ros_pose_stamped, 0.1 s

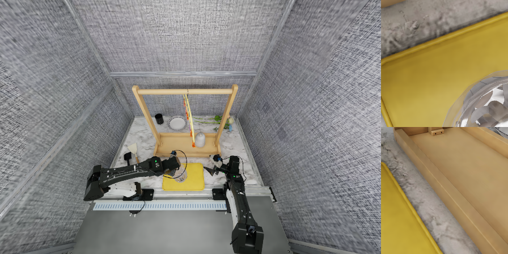R 184 -181 119, 51 81 -30, 85 -52 4, 92. L 143 76 118, 36 -13 -92, -34 -94 0, 9. Camera -125 -58 892, 63 0 -77, -1 -100 -1
right_pose: {position: {x: 0.1843, y: -0.1808, z: 0.1191}, orientation: {x: -0.697, y: -0.403, z: -0.524, w: 0.278}}
right_gripper: {position: 0.0922}
left_pose: {position: {x: 0.1426, y: 0.0760, z: 0.1185}, orientation: {x: 0.966, y: -0.167, z: 0.193, w: 0.034}}
left_gripper: {position: 0.0088}

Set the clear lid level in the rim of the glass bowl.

right_pose: {position: {x: 0.1618, y: -0.1530, z: 0.1214}, orientation: {x: -0.652, y: -0.473, z: -0.493, w: 0.329}}
left_pose: {position: {x: 0.1201, y: 0.0691, z: 0.1326}, orientation: {x: 0.961, y: -0.171, z: 0.212, w: 0.053}}
left_gripper: {position: 0.0000}
